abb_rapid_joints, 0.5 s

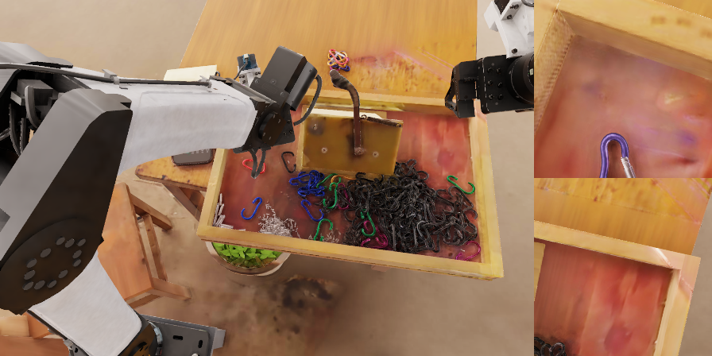R joints 0 96 77 -47 -6 -13, 397 -215 139, 40 10 -91, 23 -97 -1, 91. L joints -26 108 59 -18 -23 -41, 385 117 14, 48 20 -85, 34 -94 -2, 21. Camera 62 7 558, 38 14 -91, 16 -98 -8
T_ROB_R: MoveAbsJ [0.0,95.8,76.6,-46.9,-5.7,-12.6], vmax, fine, tool0;
T_ROB_R: g_MoveTo 91.1;
T_ROB_L: MoveAbsJ [-25.7,108.2,58.9,-18.4,-22.5,-41.2], vmax, fine, tool0;
T_ROB_L: g_MoveTo 21.3;

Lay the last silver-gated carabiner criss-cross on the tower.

T_ROB_R: g_MoveTo 91.8;
T_ROB_L: MoveAbsJ [-25.6,103.3,64.2,-26.1,-22.0,-40.3], vmax, fine, tool0;
T_ROB_L: g_MoveTo 20.0;
